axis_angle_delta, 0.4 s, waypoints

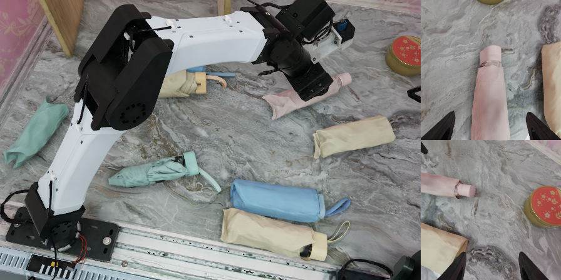R 399 -334 114, 49 48 -73, 72 -69 3, 58. L 400 -119 88, 35 -51 -79, -82 -57 0, 77. Camera -120 4 706, 47 9 -88, 19 -98 1

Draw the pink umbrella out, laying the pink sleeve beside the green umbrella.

right rotation: -0.57 0.08 -0.82 0.1; gripper: 5.8
left position: 0.1 0.2 -6.9; rotation: 0.81 0.32 0.50 0.2; gripper: 7.8
